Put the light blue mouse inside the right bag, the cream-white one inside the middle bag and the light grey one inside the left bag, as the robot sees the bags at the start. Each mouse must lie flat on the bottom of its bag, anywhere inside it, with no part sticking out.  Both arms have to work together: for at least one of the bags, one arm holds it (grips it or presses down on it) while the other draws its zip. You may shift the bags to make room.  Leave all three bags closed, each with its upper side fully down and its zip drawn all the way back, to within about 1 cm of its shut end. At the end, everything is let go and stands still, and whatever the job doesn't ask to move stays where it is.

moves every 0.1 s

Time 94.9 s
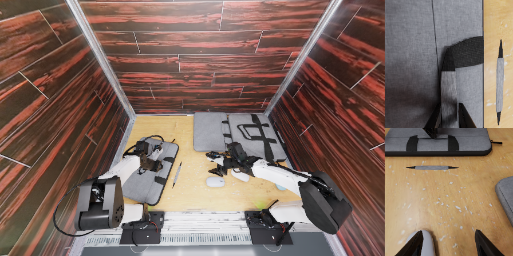C551 R528676322424564513519503598070 L453689326533592522591475467019

R527505460503480512506 L497504495499501503490
R518503467501483510500 L497504495499501503490
R513505469500486507505 L497504495499501503490
R511508471499489505505 L497504495499501503490
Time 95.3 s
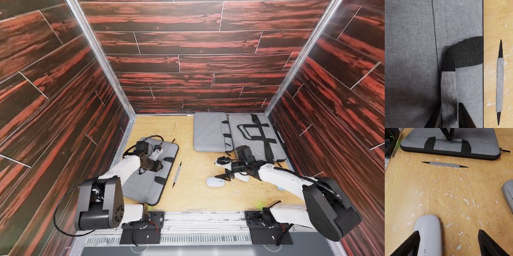C551 R535677316418557507507499600076 L453689326533592522591475467019

R514512470497491504500 L497504495499501503490
R514512473496493503500 L497504495499501503490
R511509476496493503500 L497504495499501503490
R508508477496494502500 L497504495499501503490
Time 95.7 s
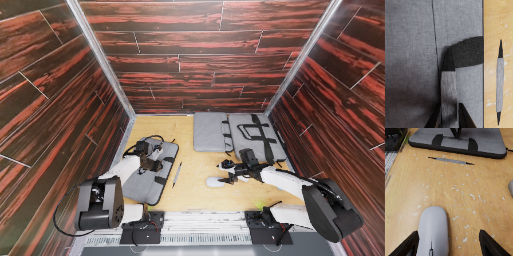C551 R539680313416555504503497600077 L453689326533592522591475467019

R508508477495495502500 L497504495499501503490
R508509476494495502500 L497504495499501503490
R508508477494496502500 L497504495499501503490
R508508477494496502500 L497504495499501503490
